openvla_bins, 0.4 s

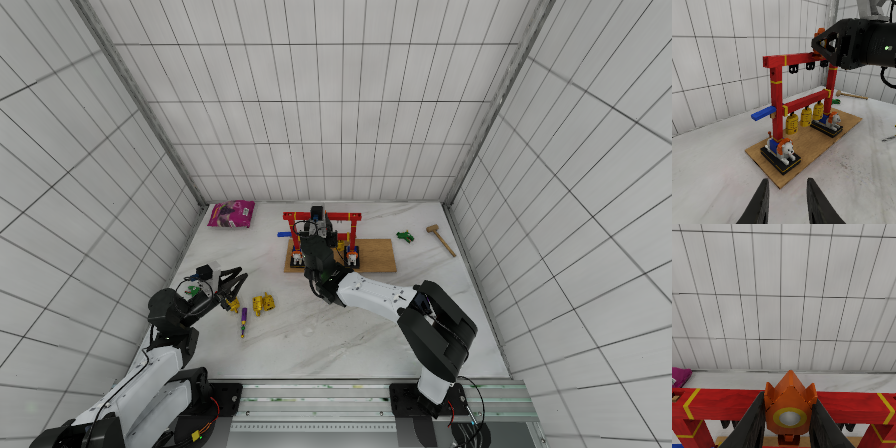R -44 -21 700, 3 -77 64, 100 1 -3, 30. L -269 142 676, 67 -54 51, 74 50 -44, 29. Camera 794, -1 -64 -77

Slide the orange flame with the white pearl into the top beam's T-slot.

128 126 129 128 128 128 46 128 128 128 128 128 128 81
